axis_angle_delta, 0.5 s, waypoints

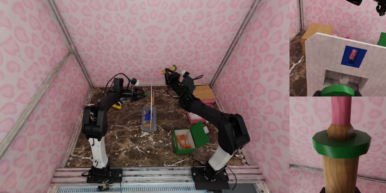R 496 -76 372, 89 42 17, 17 4 -98, 27. L 435 69 234, 4 -99 -15, -98 -6 19, 38. Camera -114 59 873, 64 1 -77, -1 -100 -2

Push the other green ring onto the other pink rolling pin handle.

right position: 0.0 0.0 0.0; rotation: 0.70 -0.71 0.00 0.1; gripper: 1.7
left position: 0.7 -0.3 8.4; rotation: -0.20 0.85 0.50 25.4; gripper: 2.7
